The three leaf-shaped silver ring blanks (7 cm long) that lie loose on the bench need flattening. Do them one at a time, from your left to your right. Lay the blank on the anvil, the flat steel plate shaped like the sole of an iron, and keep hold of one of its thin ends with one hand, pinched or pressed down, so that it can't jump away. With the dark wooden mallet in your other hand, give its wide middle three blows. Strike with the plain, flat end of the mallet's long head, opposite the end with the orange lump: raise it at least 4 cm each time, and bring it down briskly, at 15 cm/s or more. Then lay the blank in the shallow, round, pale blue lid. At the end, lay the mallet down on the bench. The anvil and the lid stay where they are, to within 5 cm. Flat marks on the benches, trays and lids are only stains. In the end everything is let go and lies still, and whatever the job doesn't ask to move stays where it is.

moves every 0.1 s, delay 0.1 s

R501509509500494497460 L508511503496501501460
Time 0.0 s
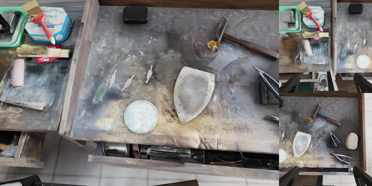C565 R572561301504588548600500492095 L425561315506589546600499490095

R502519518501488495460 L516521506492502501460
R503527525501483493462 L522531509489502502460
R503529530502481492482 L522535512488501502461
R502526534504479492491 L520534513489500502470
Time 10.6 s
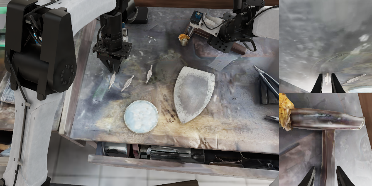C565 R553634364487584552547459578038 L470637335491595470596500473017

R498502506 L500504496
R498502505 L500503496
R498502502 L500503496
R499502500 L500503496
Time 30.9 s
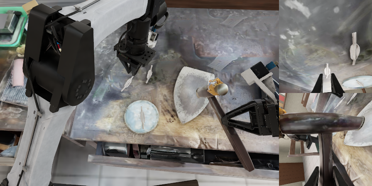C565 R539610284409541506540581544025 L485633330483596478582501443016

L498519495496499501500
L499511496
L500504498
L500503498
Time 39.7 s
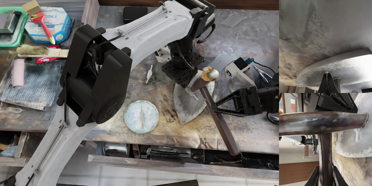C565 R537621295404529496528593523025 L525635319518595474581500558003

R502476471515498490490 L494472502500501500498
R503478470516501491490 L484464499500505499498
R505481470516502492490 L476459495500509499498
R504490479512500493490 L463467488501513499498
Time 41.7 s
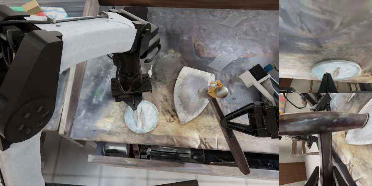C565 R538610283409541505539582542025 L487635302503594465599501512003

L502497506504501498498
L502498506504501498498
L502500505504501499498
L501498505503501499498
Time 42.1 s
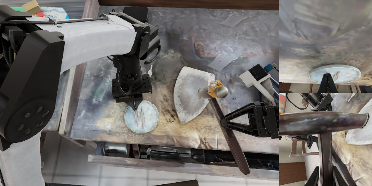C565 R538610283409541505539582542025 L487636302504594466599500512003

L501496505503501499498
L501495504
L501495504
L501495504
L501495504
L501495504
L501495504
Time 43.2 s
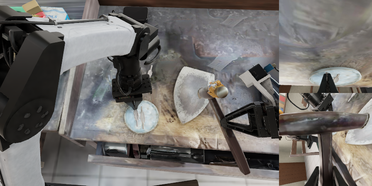C565 R538610283409541505539582542025 L487637303504595468599499511003

L501496501
L501497500
L501498500
hold
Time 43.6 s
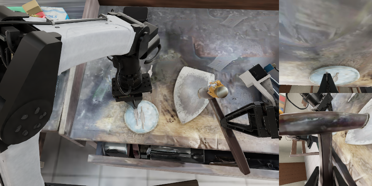C565 R538610283409541505539582542025 L487636304504595469599499510003

hold
hold
hold
hold
hold
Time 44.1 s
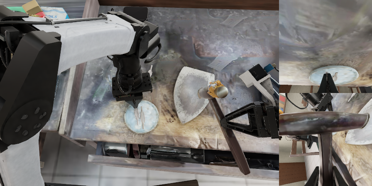C565 R538610283409541505539582542025 L487636304505595470599498510003

hold
hold
hold
L500500500500500500514
L501500500501500500514
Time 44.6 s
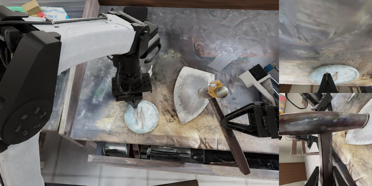C565 R538610283409541505539582542025 L487636304504595469599499510004

L502489506501502500511
L504478511502504500500
L509478524504509500500
L509487530505513501500
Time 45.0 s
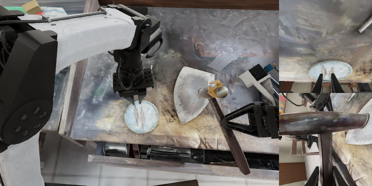C565 R538610283409541505539582542025 L489631307506596472600496509016

L507500533504515503500
L504513532501517505500
L503518531501517506500
L504517533502518506500
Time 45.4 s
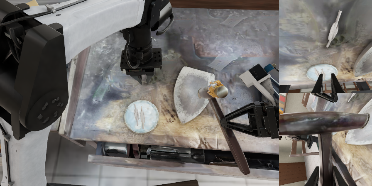C565 R538610283409541505539582542025 L495626320505598480600494495016

L500514520501513505500
L501514519500512505500
L499516516499511505500
L502517520500511505500
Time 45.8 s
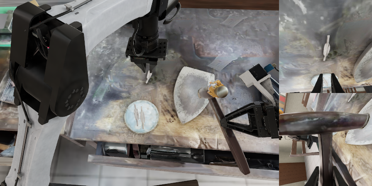C565 R538610283409541505539582542025 L497626328502599484598495483016

L499519512499508505500
L498520508498506505500
L499521506498505504500
L500522508499504503500
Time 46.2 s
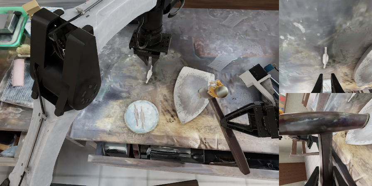C565 R538610283409541505539582542025 L500626334500599487597497475016

L500522507499504503500
L500522507499503503500
L501521508499503503500
L501522507499503503500
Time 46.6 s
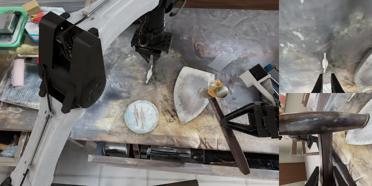C565 R538610283409541505539582542025 L501627337500599488596497472016

L500522506499503503500
L498521502498502503500
L498519501498501503500
L498518501498501503500
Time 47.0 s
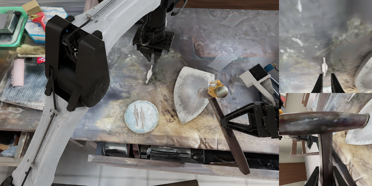C565 R538610283409541505539582542025 L501628338500599489595497470016

L498518501498501503500
L497519500498501503500
L497520500498500503500
L498518500498500503500
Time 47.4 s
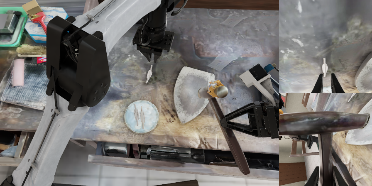C565 R538610283409541505539582542025 L501629339499599489595497470016

L498513500
L499507500
hold
L501497501
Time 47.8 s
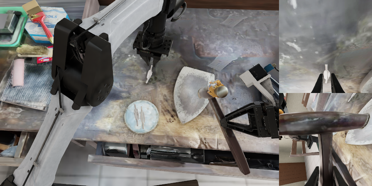C565 R538610283409541505539582542025 L501634338496599487595500469016

L501497501
L501496501
L501496500
L501496500
L501496500
L501496500
L501496500
L501496500
L501496500
L501496500
L501497500
L501497500
L500497501
L501497501
L500501500
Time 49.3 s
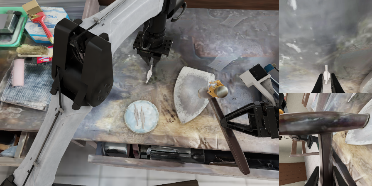C565 R538610283409541505539582542025 L501634338496599487595500469016

L498505499499499500500
L498509499
L499511500
L499513500
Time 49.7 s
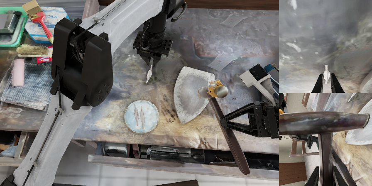C565 R538610283409541505539582542025 L501634338496599487595500469016

L499516500
L499515500
L500511502
L500508501
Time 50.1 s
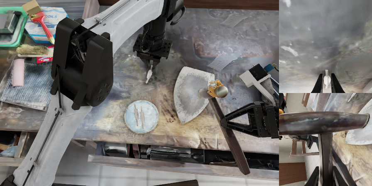C565 R538610283409541505539582542025 L500637338496599486595500469016

L500506502
L500505501
L499505500
L499505500
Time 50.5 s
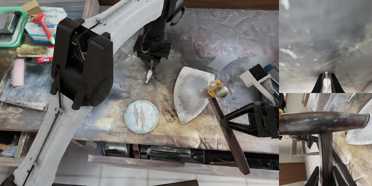C565 R538610283409541505539582542025 L501638338496599487595500469016

L499505500
L499504500
L499504500
L499503499
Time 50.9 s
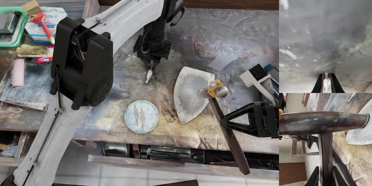C565 R538610283409541505539582542025 L501638338496599487595500470016

L498503499
L499503499
L499503499
L499503500
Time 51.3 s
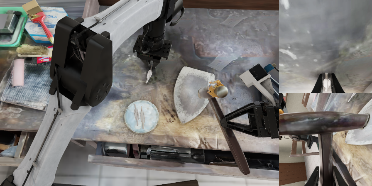C565 R538610283409541505539582542025 L501638338497599487595499470016

L499503500
L499503500
L499503500
L499503500
L499503500
L499503500
L499503500
L499503500
L499502500
L499503500
L499502500
L500502500
L499502500500500501484
L499502500500500501484
L501502499
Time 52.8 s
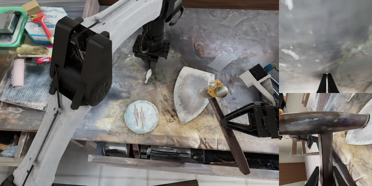C565 R538610283409541505539582542025 L500638339497599487596499471004

L502502498
L502502498
L502502499
L502502498
L502502498
L499488496
L496474493
L502466488500493500498
L507457482500487500498
L517458482502481499498
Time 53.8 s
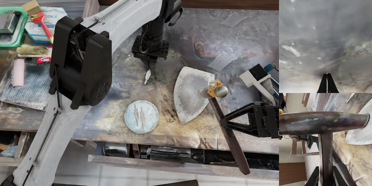C565 R538610283409541505539582542025 L499638337495599485597501474004

L526459481503477497498
L532461482504474496498
L533463484504471496498
L533465485504470495498
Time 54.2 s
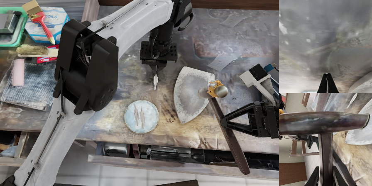C565 R538610283409541505539582542025 L505636331494598483600505494004

L533466486505469495498
L533468485504469495498
L534468485504469495498
L534468485504469494498
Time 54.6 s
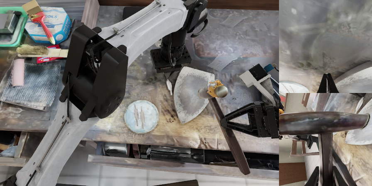C565 R538610283409541505539582542025 L513635326497599484597506521004

L535468486505469494498
L531474489505473494498
L526479491504478494498
L521483494503482494498
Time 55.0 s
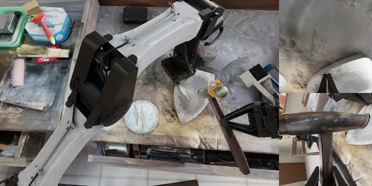C565 R538610283409541505539582542025 L520635322500599486590507544004

L515483497503488494498
L512487498503493494498
L511490499503496495498
L510493500503498495498
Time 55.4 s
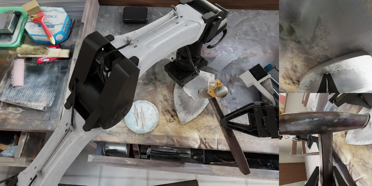C565 R538610283409541505539582542025 L523635320502599487582506557004

L510496500503499495498
L510499500503500495498
L510502500502500496498
L510503500502501496498
